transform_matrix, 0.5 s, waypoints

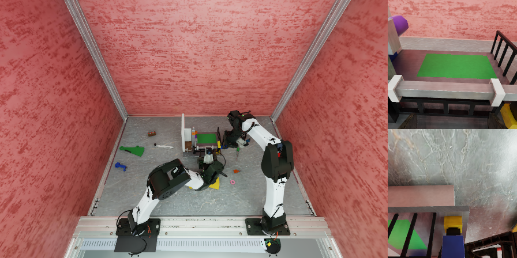R 392 -132 113, -1 34 -94, -100 -2 0, 16. L 365 -27 85, 98 5 -21, 5 -100 -1, 67. Camera -126 56 892, 64 -1 -77, 0 -100 1
right matrix: 0.023 -1.000 -0.010 0.392 -0.942 -0.025 0.336 -0.132 -0.336 0.002 -0.942 0.113; gripper: 0.016
left matrix: 0.206 0.048 0.977 0.365 0.003 -0.999 0.048 -0.027 0.979 -0.007 -0.206 0.085; gripper: 0.067

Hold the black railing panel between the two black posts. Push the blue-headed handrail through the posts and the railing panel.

right matrix: 0.069 -0.998 -0.010 0.392 -0.930 -0.068 0.361 -0.117 -0.361 -0.016 -0.933 0.117; gripper: 0.000
left matrix: 0.203 0.048 0.978 0.366 0.011 -0.999 0.047 -0.028 0.979 0.001 -0.204 0.085
